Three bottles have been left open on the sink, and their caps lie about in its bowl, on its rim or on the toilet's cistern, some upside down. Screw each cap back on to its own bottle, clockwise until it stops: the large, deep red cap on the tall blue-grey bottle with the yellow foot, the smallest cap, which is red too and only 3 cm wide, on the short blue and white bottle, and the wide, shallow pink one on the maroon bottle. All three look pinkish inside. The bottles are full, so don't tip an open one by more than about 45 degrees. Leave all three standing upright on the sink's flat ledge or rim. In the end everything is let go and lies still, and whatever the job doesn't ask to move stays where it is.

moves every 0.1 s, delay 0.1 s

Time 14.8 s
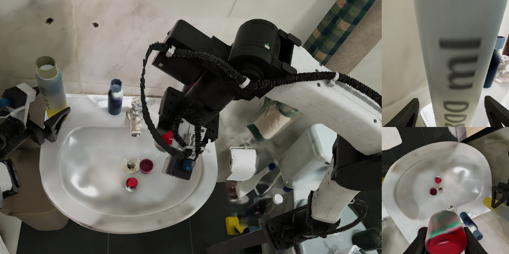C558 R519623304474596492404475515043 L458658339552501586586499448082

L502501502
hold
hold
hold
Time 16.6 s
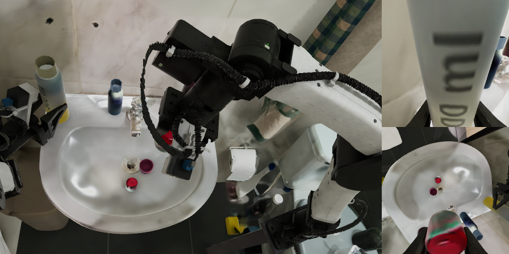C558 R519623304474596492404475515043 L459659339551503586586495449049

L524458478500502502490
L533459474501503503490
L541473467500504504490
L545486463499505505490
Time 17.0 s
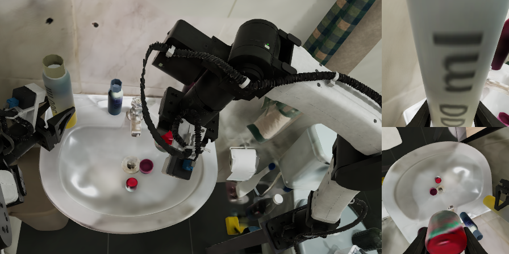C558 R519623304474596492404475515043 L467651332553507585585492448049

L544499462498505506490
L542504463499506508490
L540505466503506510490
L539505468506507512490
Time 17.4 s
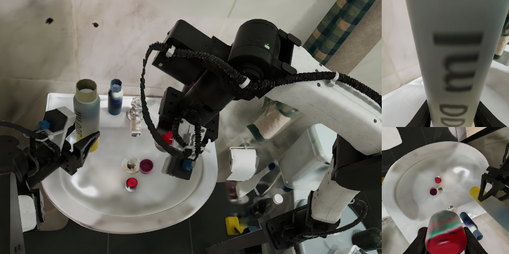C558 R519623304474596492404475515043 L482654320558515580582490443049

L538513469505509513490
L538518470505510514490
L538514473508512514490
L540512475510514513490
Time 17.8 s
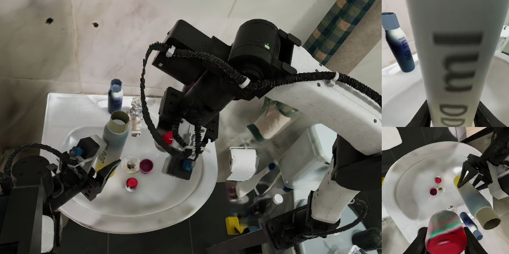C558 R519623304474596492404475515043 L496663309564525573576494435049

L536507480511514511490
L533501483512513508490
L520493491512509505490
L509488496511505503490
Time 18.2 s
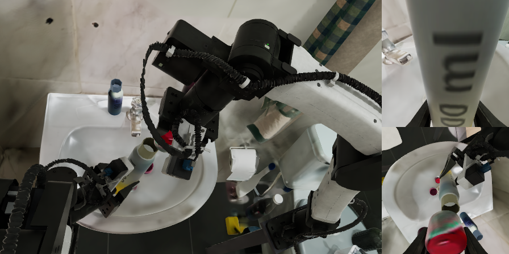C558 R519623304474596492404475515043 L508670301571531563566501425049

L502486500510502502490
L501486500509502501490
L501486500509502500490
L501485499508502500490
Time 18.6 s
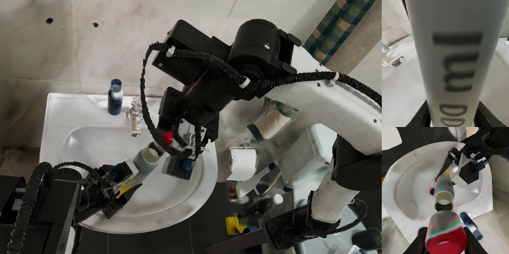C558 R519623304474596492404475515043 L509670301571531563565504424049

L501486500507502500490
L502489500506502500490
L502490500505502499490
L502492500503502499490
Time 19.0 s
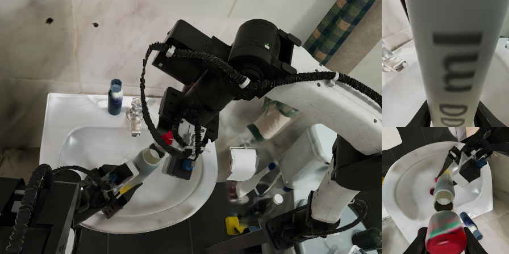C558 R519623304474596492404475515043 L509669301571528564565508424049

L502495499
L502497498
L501501498
L501503498
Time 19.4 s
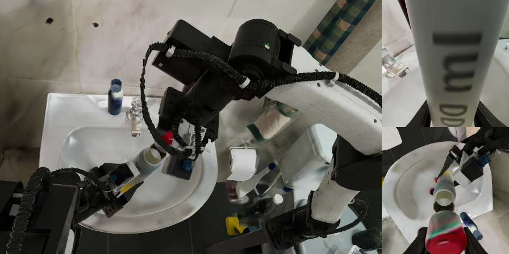C558 R519623304474596492404475515043 L509666301573526564564510424049

L501503499
L500503499
L499503500
L499503500
L500503500
L500503500
L500503500
L500503500
L500502500
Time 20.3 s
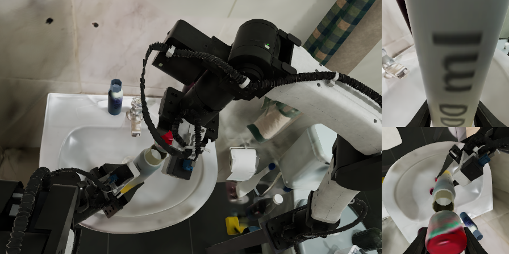C558 R519623304474596492404475515043 L509666301573526563563510423049

hold
hold
hold
hold
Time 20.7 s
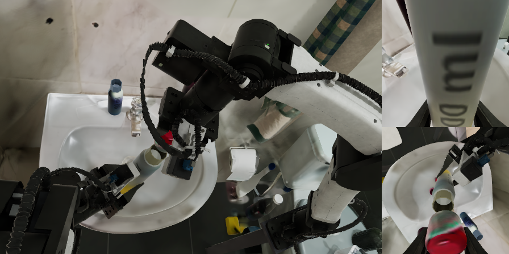C558 R519623304474596492404475515043 L509667301573527563563509423049

hold
R498509496501499501490
R496518493
R496517493
R493507495502499505490
R493501497503500506490 L500497502
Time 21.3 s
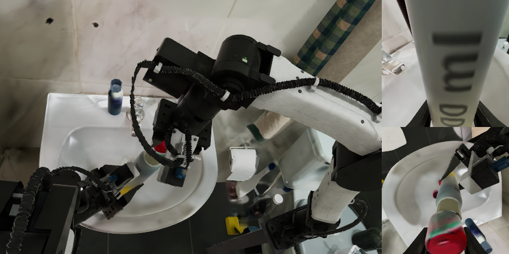C558 R518631303477597490403479514043 L509668300573528562563508423049

R498502498503501504490 L499496502
R499499498502501504490 L499496502
R499501498502502503490 L500496502503500500490
R499503498501502502490 L500496502
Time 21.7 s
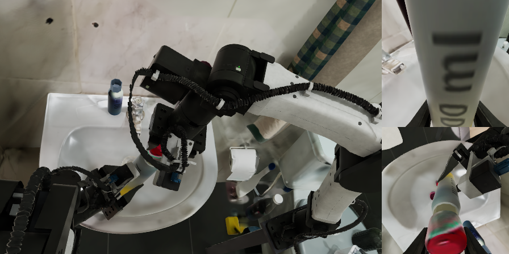C558 R517634303475597491404477513043 L509668300573528562563508423049

R500502498 L500495502503500500490
R499503498 L500494503503500500490
R500505499 L500494503504500500490
R500505499 L500495502503500500490
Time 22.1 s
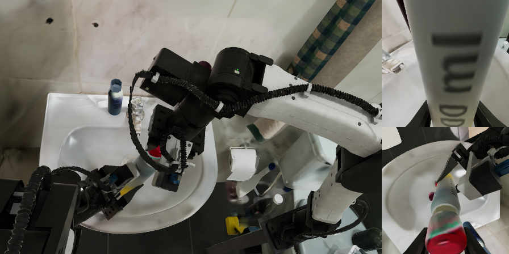C558 R517635303474596491404476513043 L509668300573528562563507423049

R501503500 L500495502
R502502500 L501496501
R502501500500505499490 L501496501
R502501500500507499490 L500496501
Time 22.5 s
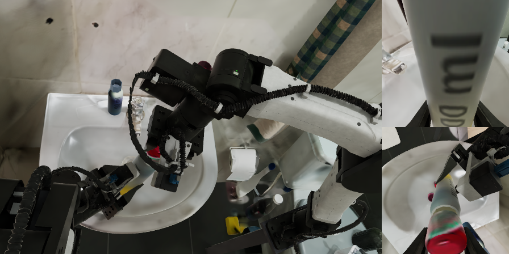C558 R516636303474596491404475514043 L509668301573528563563508423049

R503501500497515498490 L500496502
R503500500495523498490 L500496501
R503500500492535497490 L501496501
R503499500489545496490 L500496501
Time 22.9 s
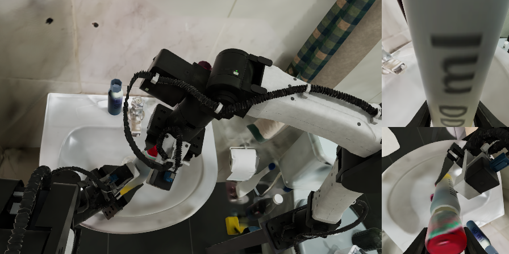C558 R516636303474596491406477527043 L509668301573528563563508423049

R503499500486555495490 L500496501
R503499500484562494490 L500497501
R503499500483567494490 L501497501
R503498500482570494490 L501497501
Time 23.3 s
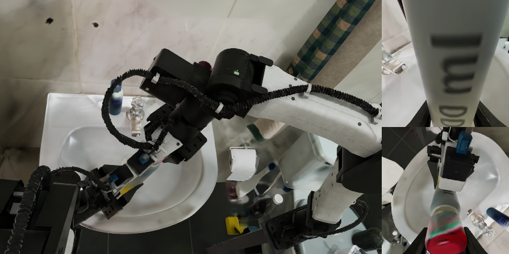C558 R516636303473596492430487570043 L509668301573528563563508423049

R504497500482571493490 L501497501
R504497500482572493490 L500497501
R504497500481572493490 L500498501
R503496500482572494490 L500498501
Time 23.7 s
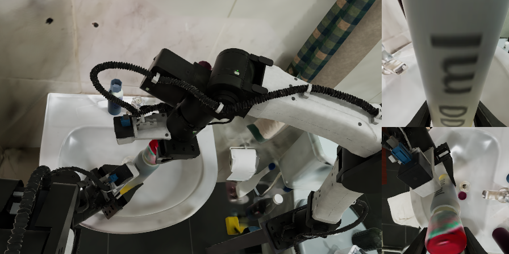C558 R516635303474596492488505599043 L509668301572528563564508423049

R503495500482572494490 L501498500
R503495500482572494490 L501498500
R504494500481572494490 L501498500
R503494500482573494490 L501498500
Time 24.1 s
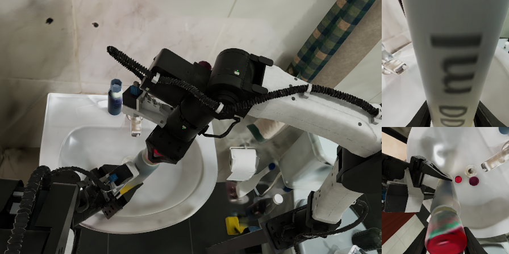C558 R516636304475596492552521583043 L509668301572528563564508423049

R503494500482573494490 L501498500
R503493500482573494490 L500498500
R503493500482572494490 L500498500
R503493500481572494490 L500498500
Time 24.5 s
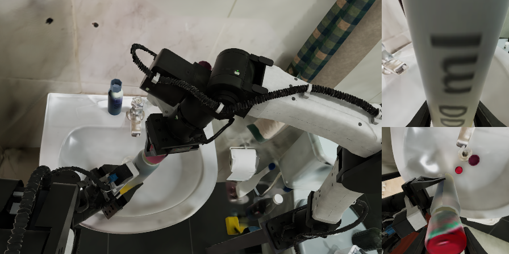C558 R516636304475596492593526527043 L509668301572528563564508423049

R503493500483567495490 L501498500
R503493500484563495490
R503493500489545496490
R503492500493528498490
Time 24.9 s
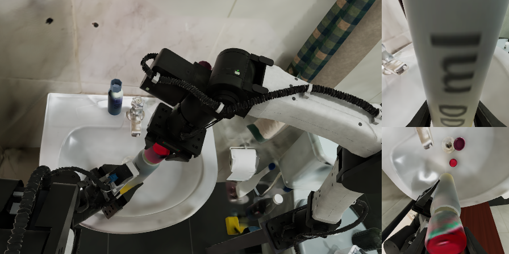C558 R517636303475596491591520465043 L509668301572527563564509423049

R503492500497516499490
R503493501499509500490
R500500500500500500490
R500500500500500500490
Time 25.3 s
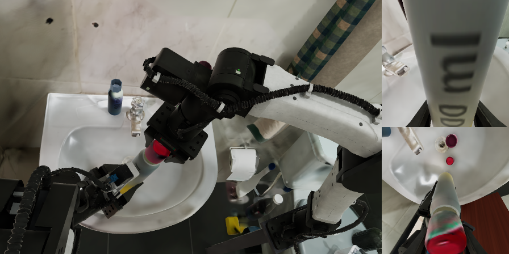C558 R517635303475596490585517450043 L509667301572527564564510423049

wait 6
R500500501499506499490
R501499501498511499490
R501498501496516498490
R501497501495519498490
R501496501496516498490
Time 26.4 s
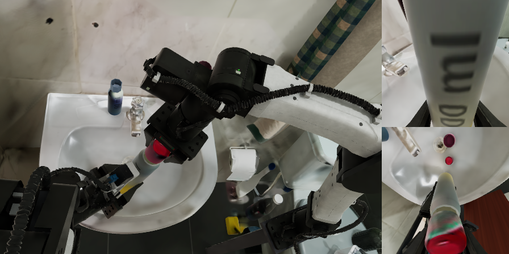C558 R517635303475596490581515443043 L509667301572527564564510423049

R501496501497512499490
R501497500499507499490
R501497501500505499490 L500503499
R501497501500504499490 L500502500
